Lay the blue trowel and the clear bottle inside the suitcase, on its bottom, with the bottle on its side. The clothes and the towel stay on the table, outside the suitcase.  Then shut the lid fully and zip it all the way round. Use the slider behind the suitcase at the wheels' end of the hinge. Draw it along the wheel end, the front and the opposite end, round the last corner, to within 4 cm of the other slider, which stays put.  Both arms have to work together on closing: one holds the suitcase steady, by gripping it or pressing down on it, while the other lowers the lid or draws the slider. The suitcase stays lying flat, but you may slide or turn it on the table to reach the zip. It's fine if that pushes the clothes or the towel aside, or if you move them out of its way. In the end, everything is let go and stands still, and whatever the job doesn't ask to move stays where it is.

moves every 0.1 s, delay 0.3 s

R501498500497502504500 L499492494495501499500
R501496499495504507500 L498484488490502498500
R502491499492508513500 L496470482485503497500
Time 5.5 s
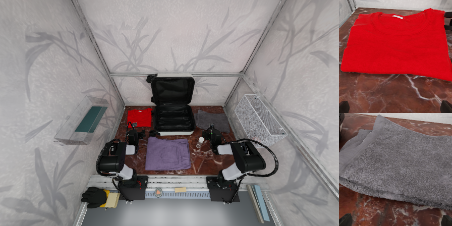C550 R584707375509546588599489496094 L427705377487543589599502514093

R503483502492511516500 L495463479481503497500
R502484502494509514500 L497482479480504497500
R503490497491510515494 L499496470474505497500
R504495491487511517494 L498504462469506497500
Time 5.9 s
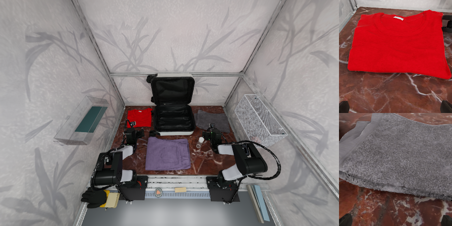C550 R584708374509553584600495493094 L426696375488547587599501513093

R503491490486513519494 L498495462470507498493
R502486490487514520500 L498486464474507498493
R501488486485514520500 L500491463475508498491
R501492483484514520500 L500497461474507498495
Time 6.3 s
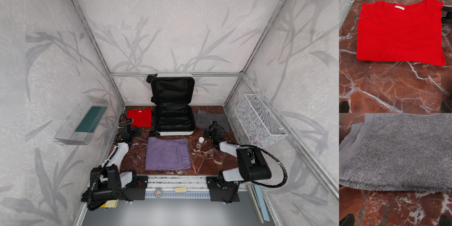C550 R584705373508562578598507484088 L424689369491564576599501511092

R500493481483514520500 L500498461475507499492
R499492480483514520500 L500497463476508499494
R498491479483514520494 L499498464476508499491
R497491479483514520494 L498497464477508499494
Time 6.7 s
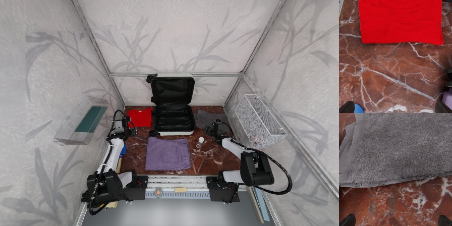C550 R584701371505572569593522470086 L422683361495578562600502506081

R495491478483514520495 L499496464477507499491
R494491478483514519500 L499495463477507498493
R494492478482514519500 L499494463477507498491
R494494478481514519500 L498494463477507498494
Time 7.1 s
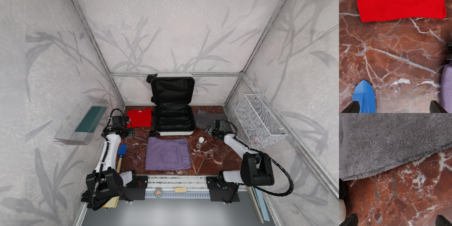C550 R583699366499583556583532454081 L421681353498589545600503500070

R493496478480514519495 L499495466480507498494
R492498477480513519495 L500496470483506499500
R491497477480513518500 L500498476487504499500
R490495478480513518500 L500499482491502500500
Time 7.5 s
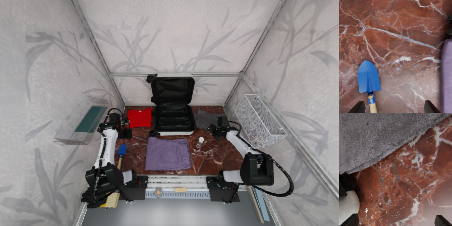C550 R582696362490589545569539439079 L419678346500596529600502494059

R490494479480514518500 L499499487494501500500
R490494479479514519500 L499499490495501500500
R490493478479514519500 L498498492496501500500
R489492478479513519500 L498498492496500500500
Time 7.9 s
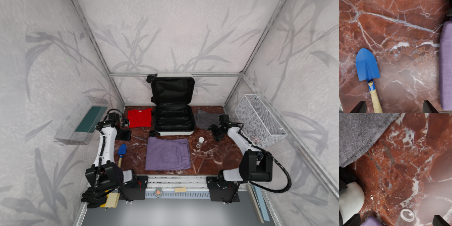C550 R580695358480592532554538425075 L420678342502598520600500490057

R488491478479513519500 L498498493497500500500
R488490479479513519500 L498498493497500500500
R487489479478514519500 L498498493497500500500
R487488479478514519500 L498498493497500500500
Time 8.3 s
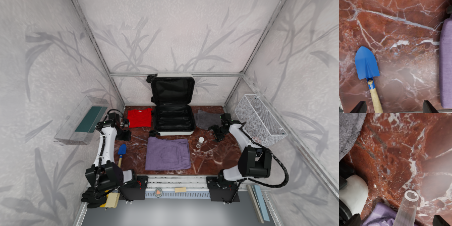C550 R578693354467592521538533413075 L420678341502598519599500490057

R487486478478514519500 L499498493497500500500
R488485478479513519500 L499498493497500500500
R490487481483510515500 L499498494
R490487483484509513500 L499498495
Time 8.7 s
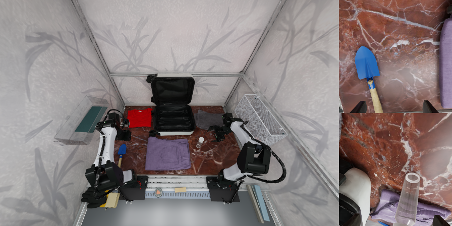C550 R575691351455588512521524405075 L420678341502598519600500490057

R490487484485508512500 L499498496
R491487485485508512500 L499498496
R492488485486507512500 L499498496
R493488485486507511500 L499498496
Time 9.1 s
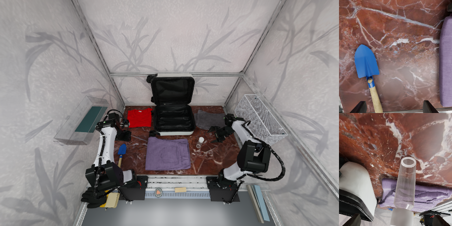C550 R574689348445583507510515402075 L420678340502598518600499490057

R493487485486507511500 L498498496
R494488487488506509500 L498499497
R494490489490504507500 L499500497
R495492490492503506500 L500500498
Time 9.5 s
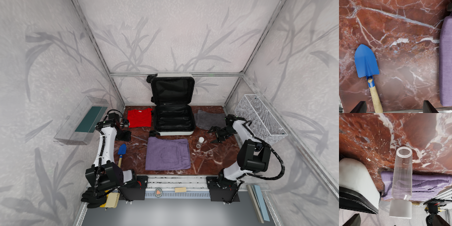C550 R572687347439579504503508400075 L420678340502598517600499490057

R496493491493502505500
R496493492493502504500
R496494491493502504500
R497494491493502504500
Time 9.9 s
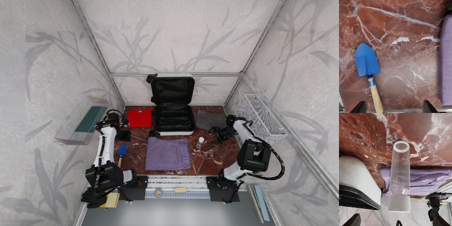C550 R572686346436577504500505400075 L419677340502599517600500490057

R496494491493501504500
R496494491493501504500
R496494491493501504500
R497494492493501504500
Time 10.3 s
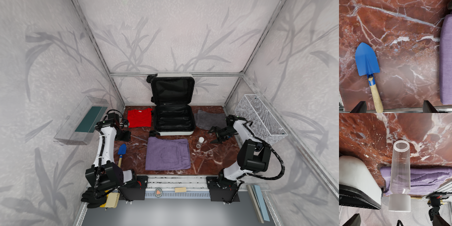C550 R572686346436576504499504400075 L419677340502599517600500490057

R497494492493501504500
R497495492494501503500
R497495492495501503500
R498495493495501502500
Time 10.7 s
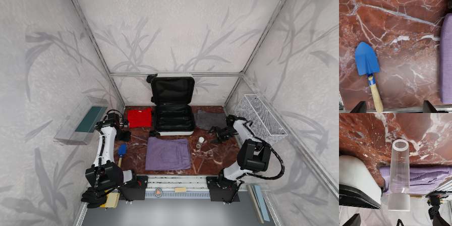C550 R572686346435576503499503400075 L419677339502599516600500490057

R498495493495501502500
R498495493495501502500
R498495493496501502500
R498496493496501502500
R498496494496501502500
R498496494496501502500
R498496495497501502500
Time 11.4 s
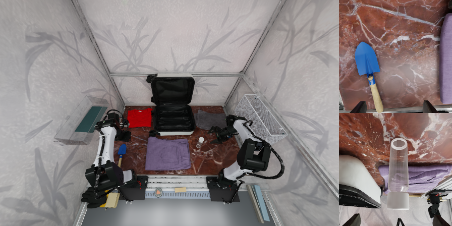C550 R571685345435576502499502400075 L419677339502599516600500490057

R498497495497501502500
R499497496497501502500
R499497496497501502500
R494503497497501502500 L496506495499499501500
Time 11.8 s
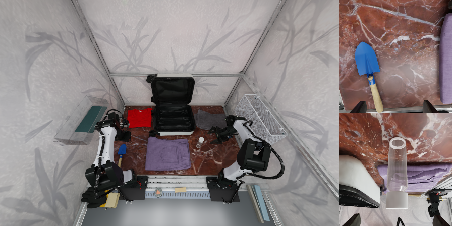C550 R571685345434575502499501400075 L419677339502599516600500490057

R489509498497501501500 L493512491499498502500
R482517498497501501500 L489522484498496504500
R477524498497500501500 L486529479498495505500
R476524499 L484530479500495506494
R479522501 L481530481501495506494
R480521502 L481530482501495506494
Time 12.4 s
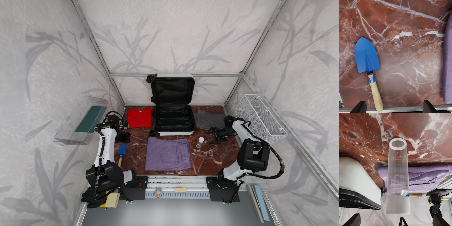C550 R569688345434575501498499400075 L418681336501599513600500492057

R480521501 L481530483501495507500
R480520501 L481530483501496507500
R480520501 L481530483501496507500
R483517501 L481530482501496507495
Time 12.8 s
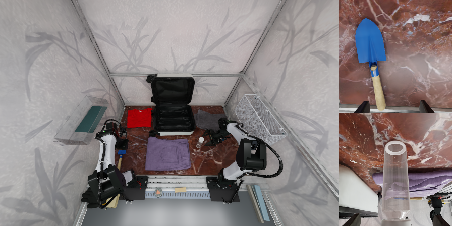C550 R562695345434575499499498400075 L413691329496599511600504498049

R486514501 L481531483500496507495
R491509500500501502477 L484526486501497507500
R494507499499501502477 L486520490501497506500
R496505497498501501465 L490511496502499505500
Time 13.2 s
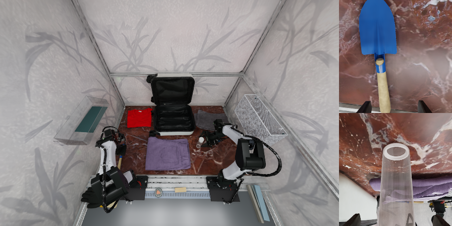C550 R557701345434575500499499400075 L408700322491599509600509504045

R496504496498500501476 L493506499502499504500
R496504495498500501485 L496505500
R496504494498499501492 L498505498
R496504494497499501492 L499505497
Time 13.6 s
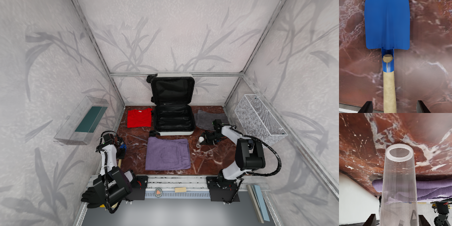C550 R556702346434575502497501400039 L405705319486599508599513506044

R497504493497499501493 L500505497
R497496493 L500505497
R497488493 L500505497
R497482494 L500505497
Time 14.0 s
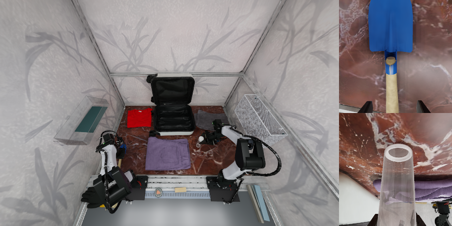C550 R556702347434575503497501400035 L404705319485598509599514506044

R497477495 L500505497
R497477496 L500504497
R497479494 L499502499
R497481493
R497485493
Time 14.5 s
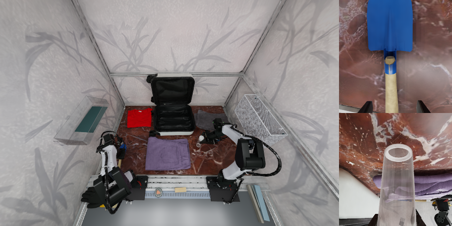C550 R556699347434575501497499400035 L404706319485598509599515506044

R497485494
R497485495
R496483496
R496483496
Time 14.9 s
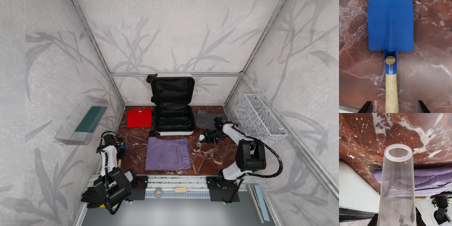C550 R556695346434575501497498400035 L404706319484598509599515507044

R497486495
R496489495
R496492495
R496492496
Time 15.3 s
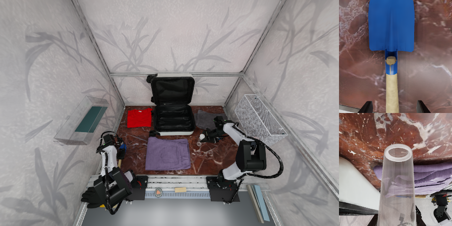C550 R556693346434575501497498400035 L404706319484598509599515507044

R497492496
R497492496
R496492496
R496492496
R496492496
R497492496
R496492496
R496492496
R496492496
R496492496
R497492496
R497493497
R498495498
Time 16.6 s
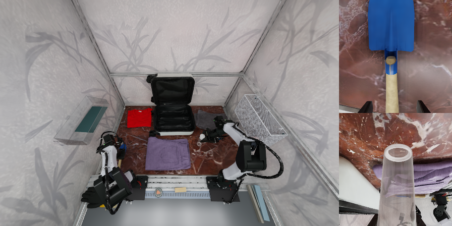C550 R556692346434575500497498400035 L404706318484598509599515507044

R498497499
R498497499
R499497499
R499497499
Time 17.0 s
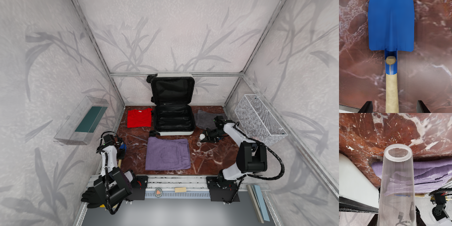C550 R556691345434575500497498400034 L404706318484598509599515507044

R499497500
R499497500
R499497500
R499497500
R499497499
R499498500
R499498499
hold
R499493503504497498490 L498506499500500499500
R499487507508494496490 L496512499500501498500
R500480512513491492490 L493519499500501497500
R502478514517488489490 L492522501501502496500
R503480513518486487490 L492523503502503496500
R504482513518484486490 L494522506504504496500
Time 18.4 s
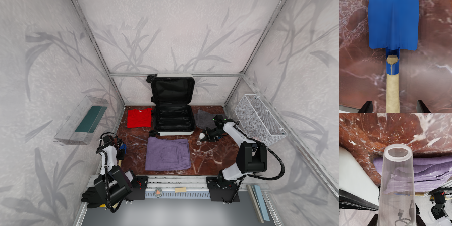C550 R555688347434575501500501400034 L403709317485599507599514508044

R504486514518484485490 L496519508504504496500
R505488516519484485490 L498517509505504496500
R504492518519483484490 L499513510505503497500
R504494520519483484504 L501511508504503498500
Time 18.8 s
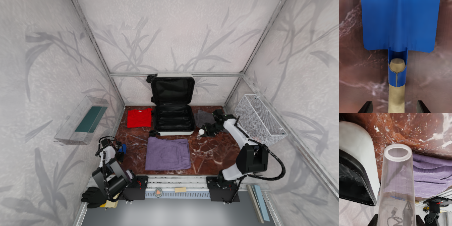C550 R554680352441580507513518403034 L400717315489599505599510509044

R502497523519483484490 L502505508504503498500
R501500526519483484493 L502502507503502499500
R500504528519482484493 L502502506503502498476
R498504533520482485493 L502502506503501498476
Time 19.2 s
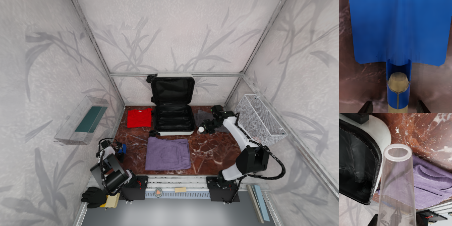C550 R553674355449585513531533411034 L400721316491599506599508508044

R497503536521482485490 L502502506503501499468
R495503539522482485490 L501501505502501499480
R493504541523481485490 L500501505502501499483
R492505542523481486504 L500501505502501500483
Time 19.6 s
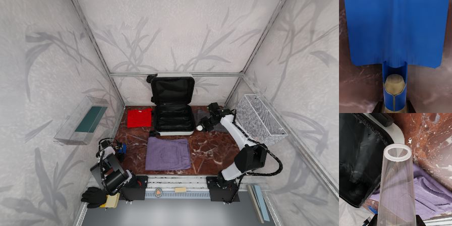C550 R551674360457588518550540423034 L400721316492599507599507507020

R491507544523481486500 L502496505502501501483
R489507546523482486490 L504490506502501502490
R487507547524481486490 L506482507502501504490
R485506548525481486490 L509475506502501505490
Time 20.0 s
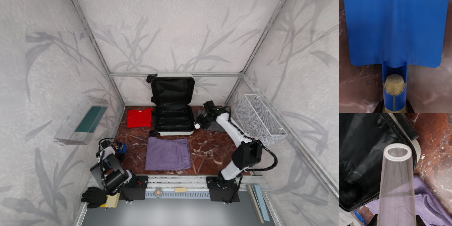C550 R548675367462589524567544441034 L400721316492599507599507507019

R485507548525481486504 L510471507501500505490
R484507549525481486500 L508469508500500504490
R483507550525481487490 L507464517500502503490
R481507551526482487490 L508461522500504502490
